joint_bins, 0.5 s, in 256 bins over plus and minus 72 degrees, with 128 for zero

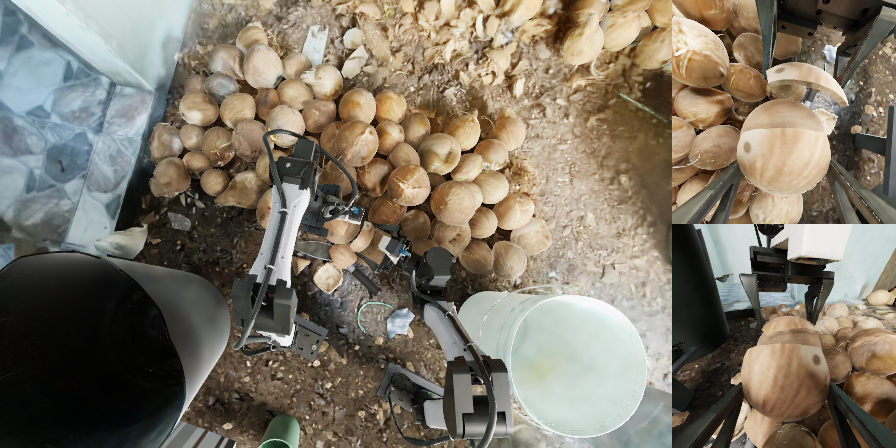R joints 28 115 50 44 -57 -16, 327 125 241, 5 98 -18, 100 -6 -3, 82. L joints 16 112 94 -84 28 99, 339 227 259, -4 -49 -87, -98 -15 12, 82. Camera 257 184 1045, 9 4 -100, 44 -90 0

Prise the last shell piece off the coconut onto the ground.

128 128 128 128 128 128 192 128 128 128 128 128 128 183
